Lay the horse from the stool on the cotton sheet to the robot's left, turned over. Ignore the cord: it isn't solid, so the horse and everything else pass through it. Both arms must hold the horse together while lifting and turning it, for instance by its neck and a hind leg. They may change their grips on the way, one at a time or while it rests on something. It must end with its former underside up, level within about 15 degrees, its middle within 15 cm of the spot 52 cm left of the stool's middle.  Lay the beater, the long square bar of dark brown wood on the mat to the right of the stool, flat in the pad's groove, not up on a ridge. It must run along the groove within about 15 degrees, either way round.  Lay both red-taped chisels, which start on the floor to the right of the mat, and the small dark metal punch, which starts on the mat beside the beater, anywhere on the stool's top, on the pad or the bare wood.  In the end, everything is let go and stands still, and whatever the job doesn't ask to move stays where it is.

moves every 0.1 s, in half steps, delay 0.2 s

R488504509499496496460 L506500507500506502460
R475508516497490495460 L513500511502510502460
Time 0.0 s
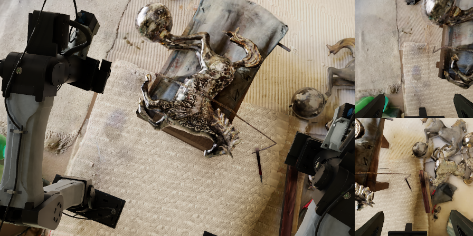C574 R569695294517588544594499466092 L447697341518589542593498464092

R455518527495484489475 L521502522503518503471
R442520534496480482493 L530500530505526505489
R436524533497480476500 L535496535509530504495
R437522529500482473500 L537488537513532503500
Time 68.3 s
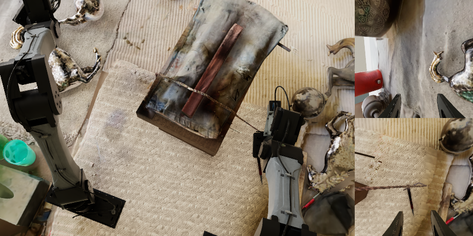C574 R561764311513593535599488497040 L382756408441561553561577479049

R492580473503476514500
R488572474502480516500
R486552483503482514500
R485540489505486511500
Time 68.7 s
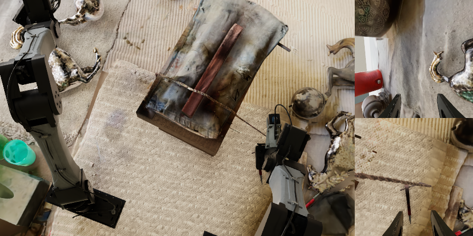C574 R563776307506593537600492503040 L382756408441561553561577479049

R485532495504488509500
R484532493502490510500
R487528495504492507500
R489522496504492507500
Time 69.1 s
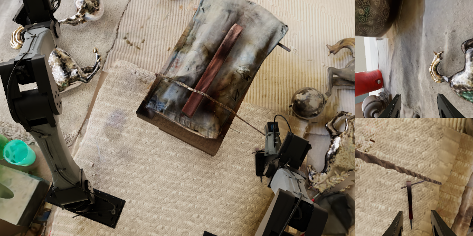C574 R562783305501593538600496506040 L382756408441561553561577479049

R489518496503492505500
R489514498503494505500
R489514498503494505500
R491514498503494505500
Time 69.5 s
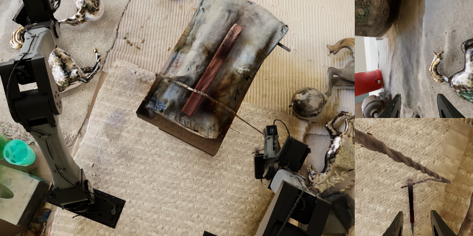C574 R562787304499592538600498506040 L382756408441561553561577479049

R492512500503494505500
R490506500503494505500
R490500502503492503500
R491498504503494503500
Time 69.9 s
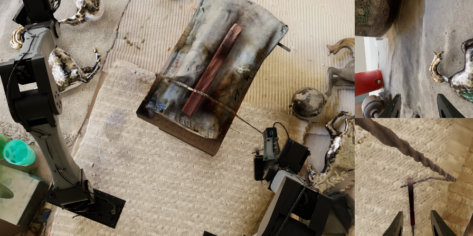C574 R562789303498592538600500506040 L382756408441561553561577479049

R491498504505494503500
R493498504505494503500
R493498504502494502500
R497498503
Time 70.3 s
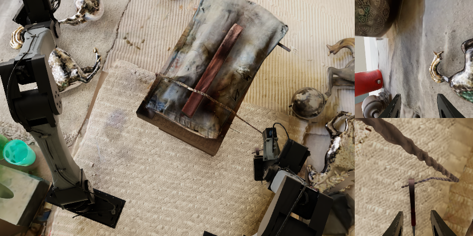C574 R561789303497592539600500507039 L382756408441561553561577479049

hold
hold
hold
hold
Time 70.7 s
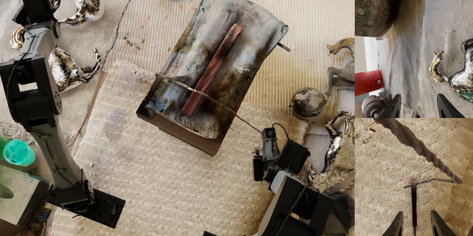C574 R561789303496592539600501509039 L382756408441561553561577479049

R498504498
R497510497
R497510495
R495516489
R496518491
R496516491
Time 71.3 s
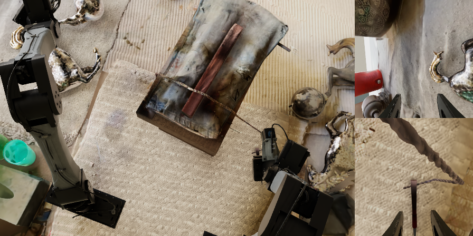C574 R561790303496592540600500509039 L382756408441561553561577479049

R496516491
R498518492
R499516494
R498516492
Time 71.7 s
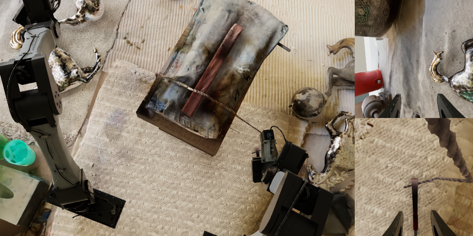C574 R560793303496592540600500509039 L382756408441561553561577479049

R499516494
R499514494
R498514492
R499514494
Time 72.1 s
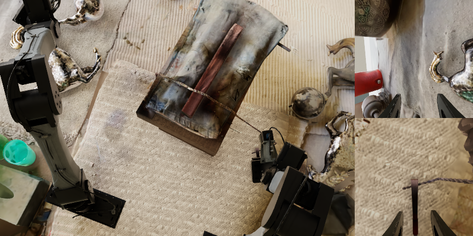C574 R560795302496592540600500509039 L382756408441561553561577479049

R499514496
R499516494
R499514494
R499514494
